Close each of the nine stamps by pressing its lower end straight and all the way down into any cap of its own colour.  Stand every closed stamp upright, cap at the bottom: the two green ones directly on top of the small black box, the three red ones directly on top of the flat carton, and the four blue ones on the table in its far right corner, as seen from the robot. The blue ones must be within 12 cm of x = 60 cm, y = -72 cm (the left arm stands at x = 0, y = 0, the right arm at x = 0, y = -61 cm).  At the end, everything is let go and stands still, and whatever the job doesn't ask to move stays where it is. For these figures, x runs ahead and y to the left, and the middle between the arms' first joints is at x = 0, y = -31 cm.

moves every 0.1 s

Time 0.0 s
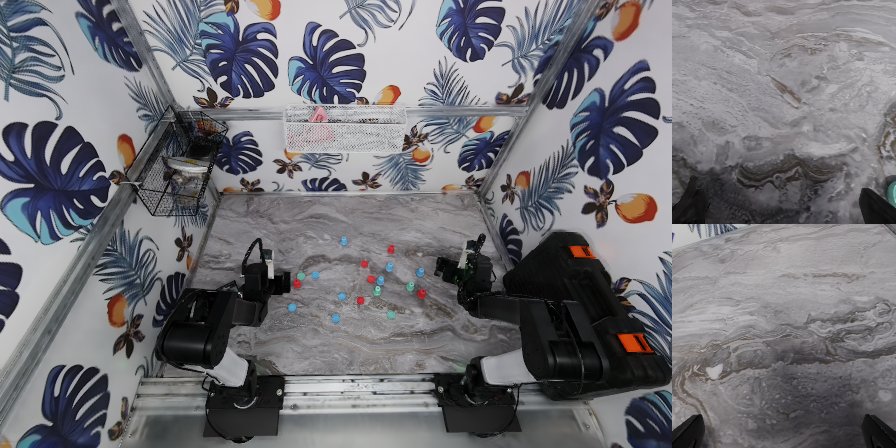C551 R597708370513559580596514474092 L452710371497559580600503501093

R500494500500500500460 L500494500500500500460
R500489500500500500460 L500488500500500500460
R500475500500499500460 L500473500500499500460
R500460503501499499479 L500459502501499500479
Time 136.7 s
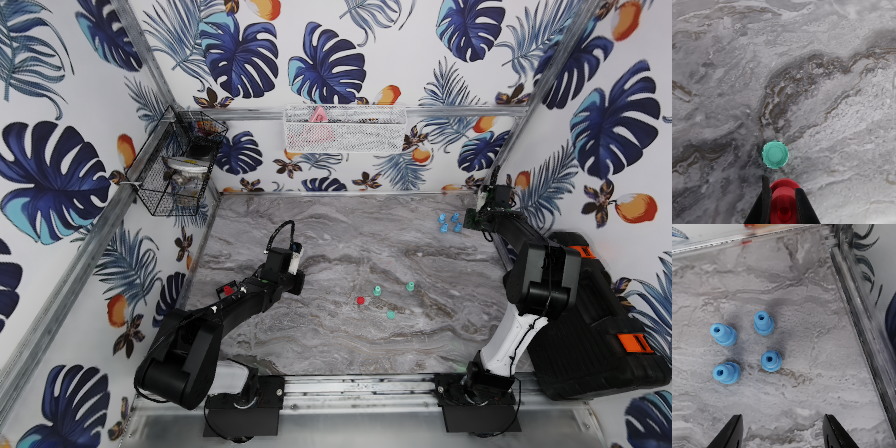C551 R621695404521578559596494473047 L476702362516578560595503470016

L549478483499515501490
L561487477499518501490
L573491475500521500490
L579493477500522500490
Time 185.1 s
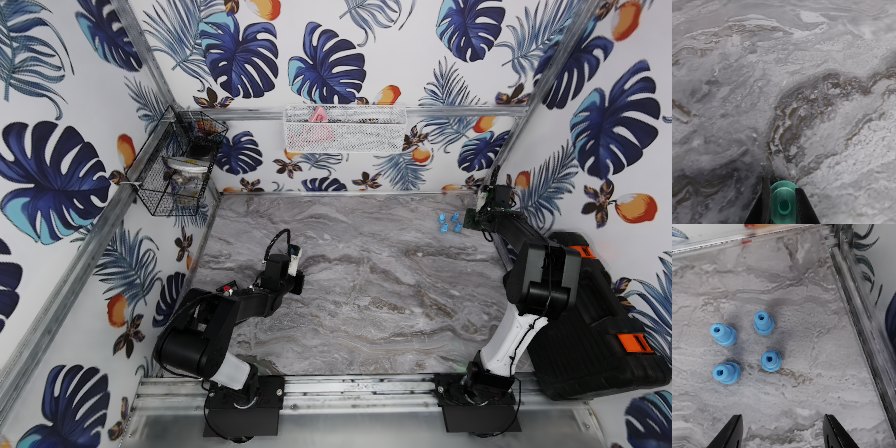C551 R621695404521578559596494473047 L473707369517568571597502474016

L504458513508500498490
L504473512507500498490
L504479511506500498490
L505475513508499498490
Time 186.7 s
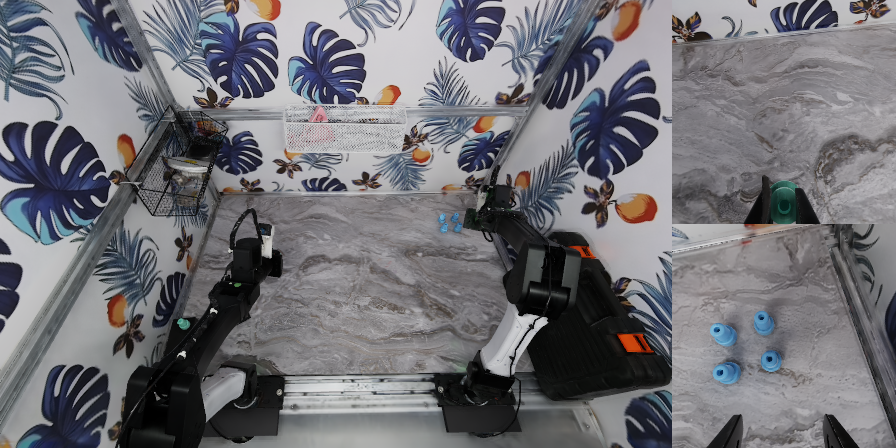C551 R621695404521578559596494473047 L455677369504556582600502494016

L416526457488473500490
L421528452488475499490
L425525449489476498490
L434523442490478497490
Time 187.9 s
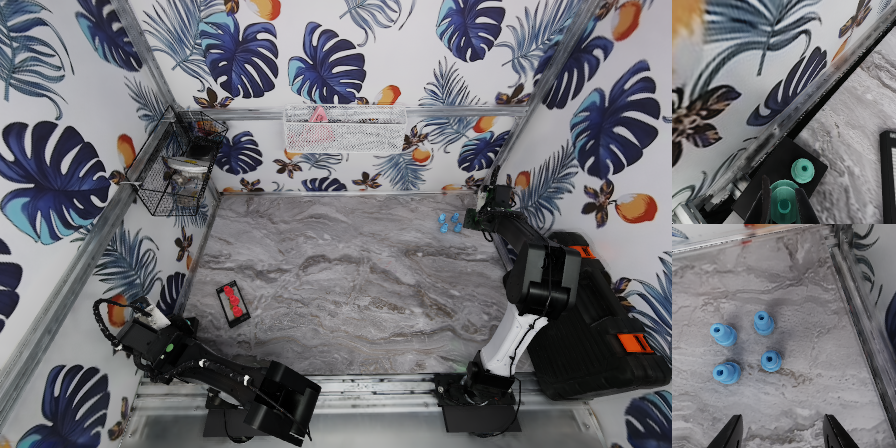C551 R621695404521578559596494473047 L388687319443565551569504572016

L497555492500502497490
L500543500501503499490
L500531503502503501490
L498517504502503503490
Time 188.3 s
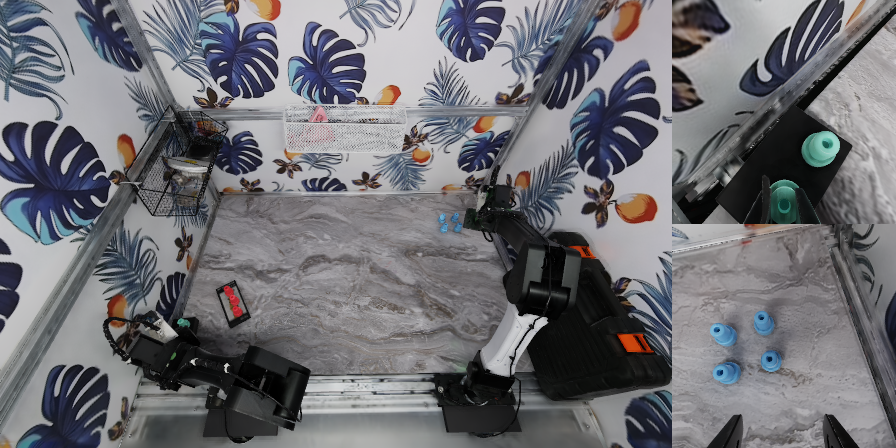C551 R621695404521578559596494473047 L388701317446568549569502573016

L499511504502503503490
L501508503502502501490
L503508502
L506509501501502497490
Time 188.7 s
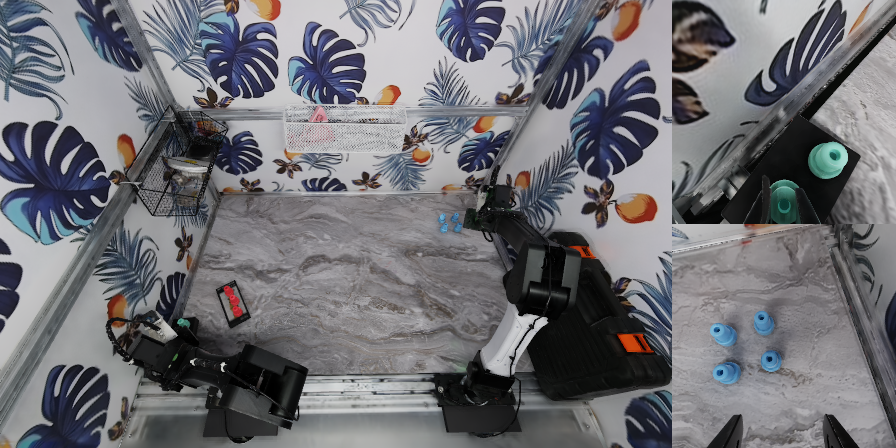C551 R621695404521578559596494473047 L386701318443565550569504572016

L507511501501502496490
L508511501501502496490
L508511500501502496490
L507510500500501497490
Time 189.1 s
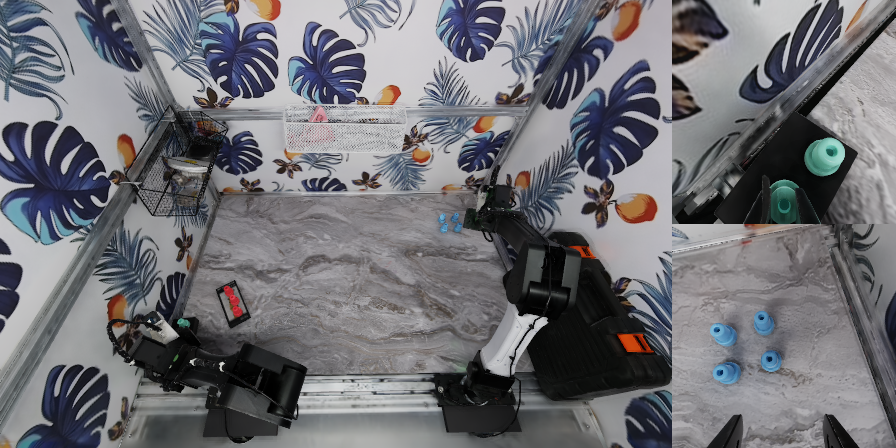C551 R621695404521578559596494473047 L387702318445566551570503572016

L504506500
L502503501
L502503501
L502503500
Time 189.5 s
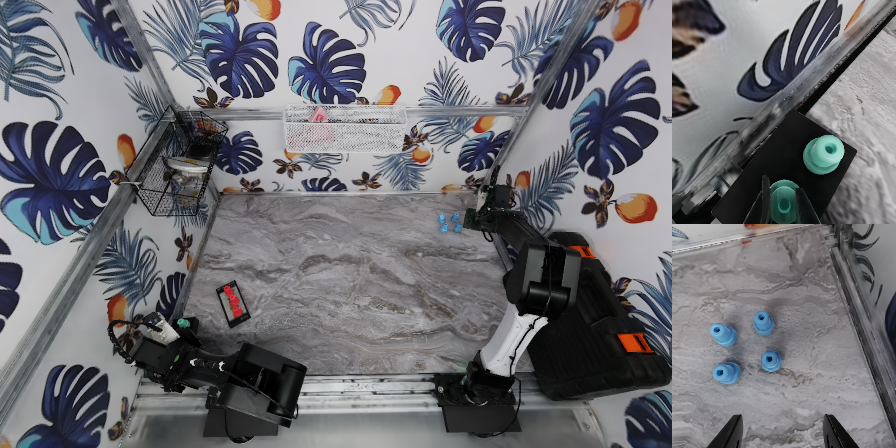C551 R621695404521578559596494473047 L388703318445565552570502572016

L502502500
L502502499
L502502500
L502503499
L502503499
L502503499
L501502499
L501502499
L501502499
L501502499
L501502499
L501502499
L501502499
L501502499
L499497500500500500532
L497492502501500502532
L496481502502500502525
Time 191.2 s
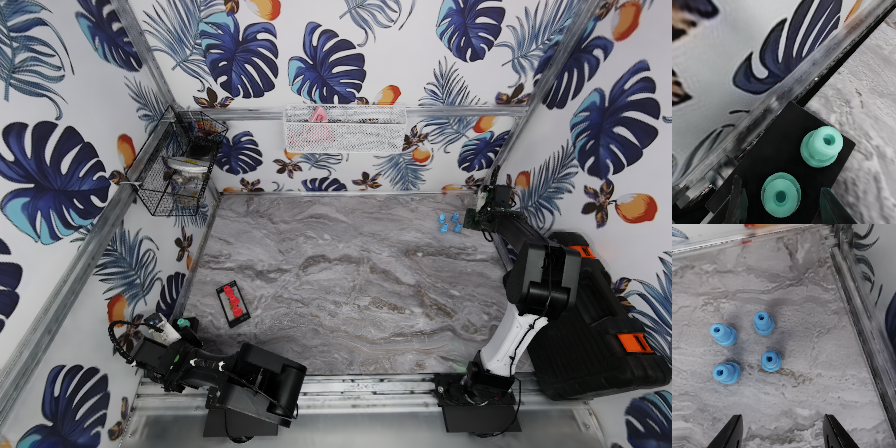C551 R621695404521578559596494473047 L389704317447568551570501572046

L493468503502500504500
L490466504503500506500
L488469505503500507500
L491480504503500505500
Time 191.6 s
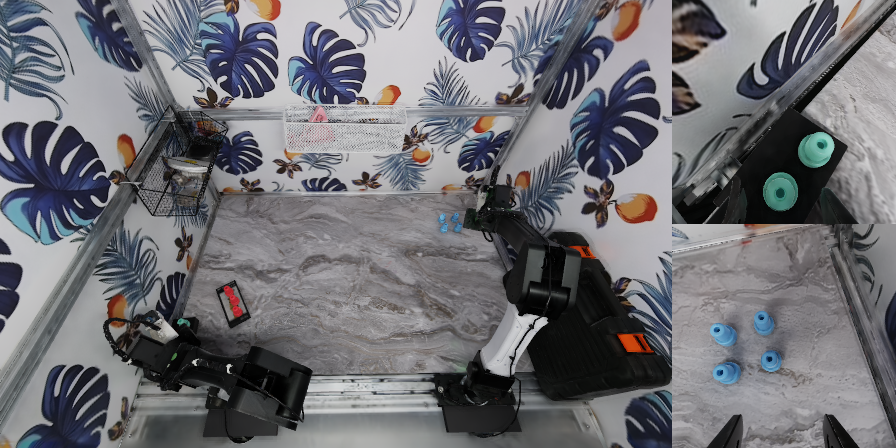C551 R621695404521578559596494473047 L389700317447568551570501572047

L492483504503500504500
L490482504503500506500
L489480504503500507500
L489475504503500506500
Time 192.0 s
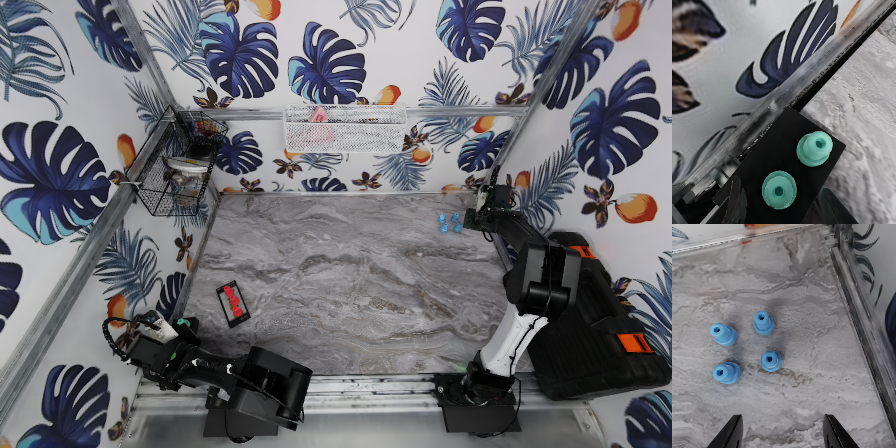C551 R621695404521578559596494473047 L389699317447568551570501572047

L491472504502501505500
L495467503502501503500
L501467501
L508472502499500498500
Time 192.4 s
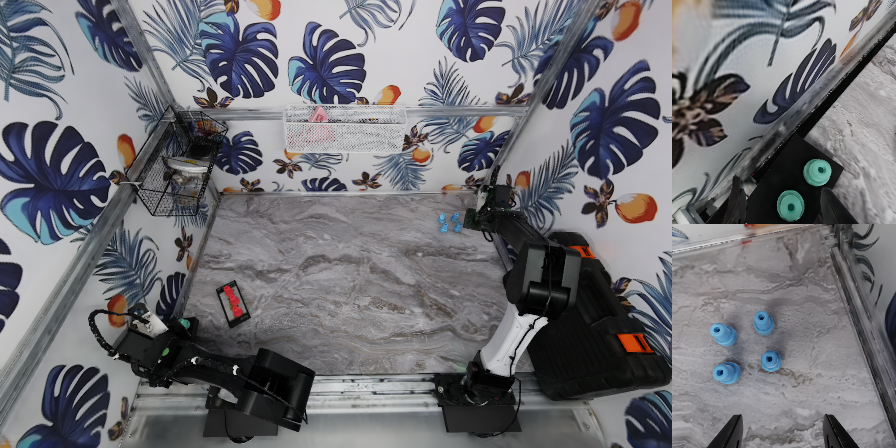C551 R621695404521578559596494473047 L386687318443563552569504572047

L514477503498500496500
L523487505495499492500
L528493504493496490500
L533499504491494489500
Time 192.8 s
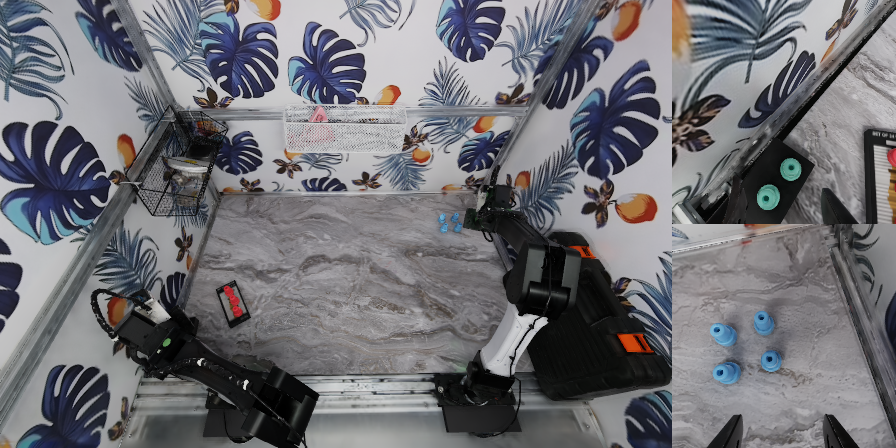C551 R621695404521578559596494473047 L393680323447567552572503569047

L534503502490492489500
L525507497491491491500
L516507492493489493500
L504506489495489496500
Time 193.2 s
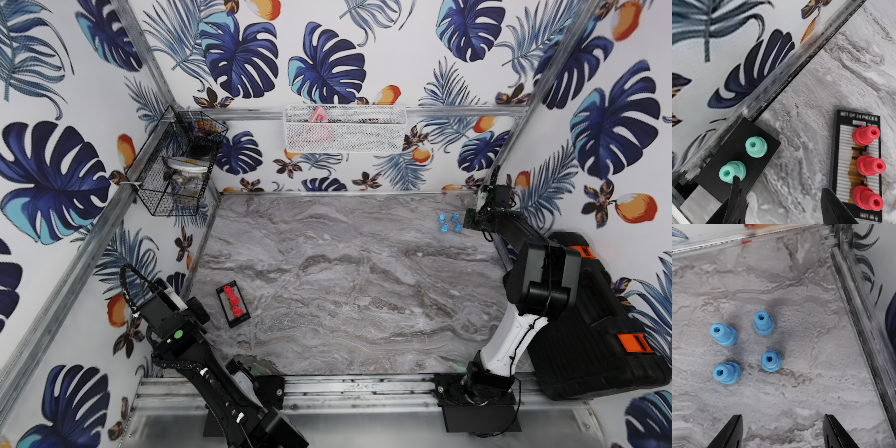C551 R621695404521578559596494473047 L402680325452574547571502570047

L499503491497492498500
L497500494498495500500
L497499496499497500500
L498498497
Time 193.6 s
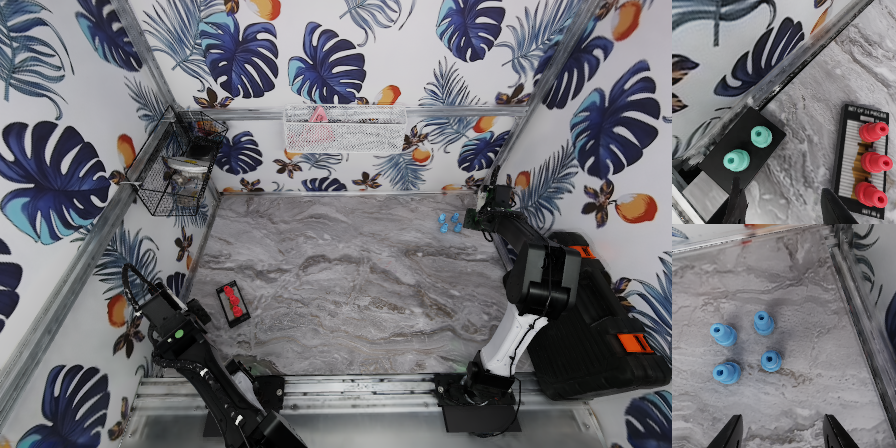C551 R621695404521578559596494473047 L402681324451576543568502573047

L498498498
L498499499
hold
hold
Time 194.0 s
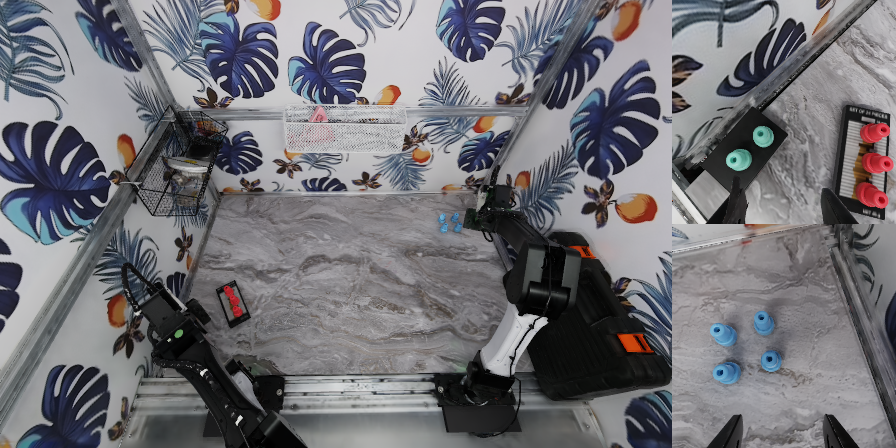C551 R621695404521578559596494473047 L401681324450576543567503574047

hold
hold
hold
hold
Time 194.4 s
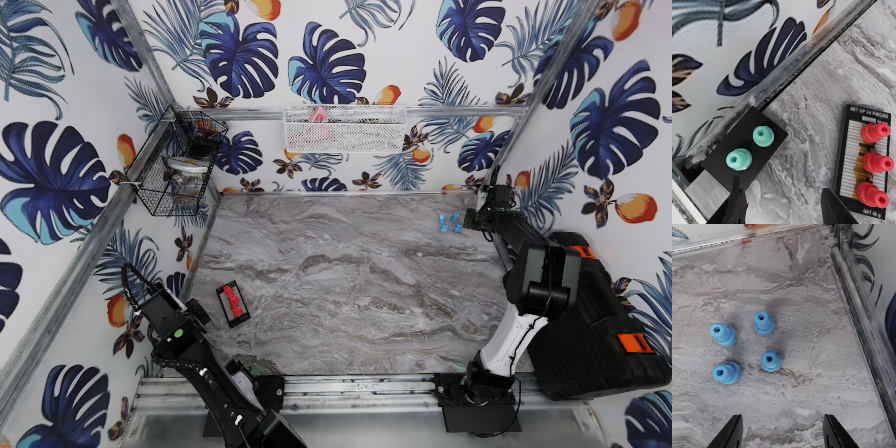C551 R621695404521578559596494473047 L401681324450576543567503574047

hold
hold
hold
hold
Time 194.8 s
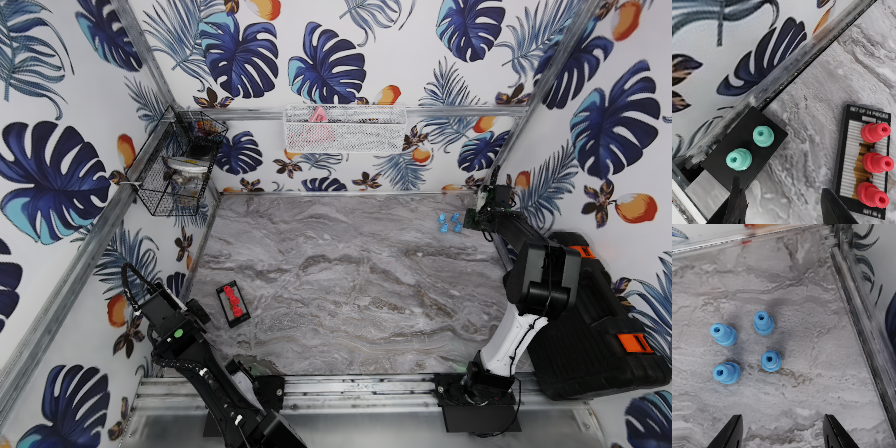C551 R621695404521578559596494473047 L401681324450576543567503574047

hold
hold
hold
hold
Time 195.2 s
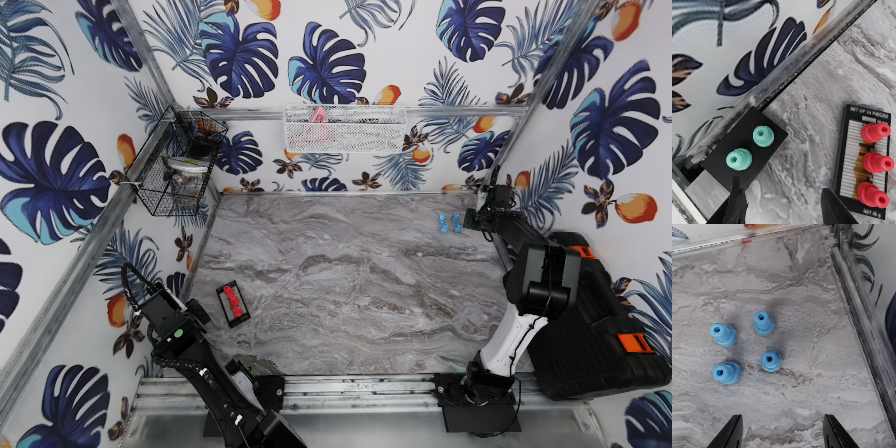C551 R621695404521578559596494473047 L401681324450576543567503574047

done
